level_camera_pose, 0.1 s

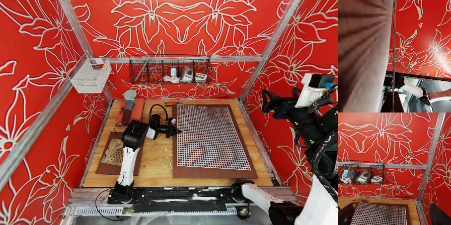R 361 302 341, -2 2 100, 100 -1 2, 92. L 63 800 503, 98 6 -18, 8 -99 10, 2. Camera 872, -1 76 65, 100 1 0
R590575335498502600600499502092 L516700376598506482508401510002

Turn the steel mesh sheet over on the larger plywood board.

L516693374598498482498400502000
